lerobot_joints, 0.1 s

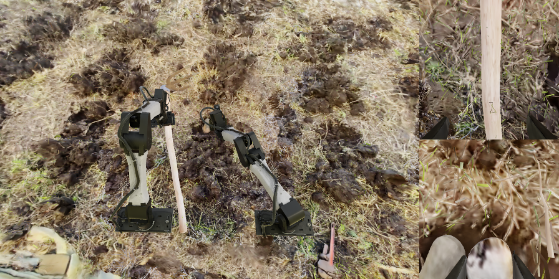R joints 28 183 139 2 16 13, 622 -2 12, 76 9 -64, 13 -99 1, 43. L joints -2 137 98 -38 -3 -11, 499 273 152, 24 5 -97, 17 -98 -1, 75. Camera -162 7 1170, 49 2 -87, 2 -100 -1
{"right_j1.pos": 28.1, "right_j2.pos": 183.3, "right_j3.pos": 139.1, "right_j4.pos": 2.0, "right_j5.pos": 16.3, "right_j6.pos": 12.8, "right_grip.pos": 46, "left_j1.pos": -2.0, "left_j2.pos": 136.6, "left_j3.pos": 97.9, "left_j4.pos": -37.8, "left_j5.pos": -2.8, "left_j6.pos": -11.4, "left_grip.pos": 82}

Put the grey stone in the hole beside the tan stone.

{"right_j1.pos": 28.9, "right_j2.pos": 185.1, "right_j3.pos": 141.7, "right_j4.pos": 2.1, "right_j5.pos": 17.5, "right_j6.pos": 13.2, "right_grip.pos": 0, "left_j1.pos": -2.0, "left_j2.pos": 136.6, "left_j3.pos": 97.9, "left_j4.pos": -37.8, "left_j5.pos": -2.8, "left_j6.pos": -11.4, "left_grip.pos": 82}
